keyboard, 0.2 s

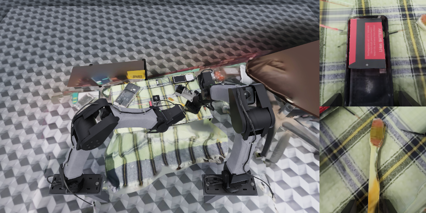R 115 832 523, -47 85 23, 47 2 88, 35. L -28 832 461, -11 78 61, 99 1 17, 70. Camera 846, -2 85 53, 100 2 0

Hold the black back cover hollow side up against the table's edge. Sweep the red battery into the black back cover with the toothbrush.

R> d3 r19 s2 L> d1 r21 s3
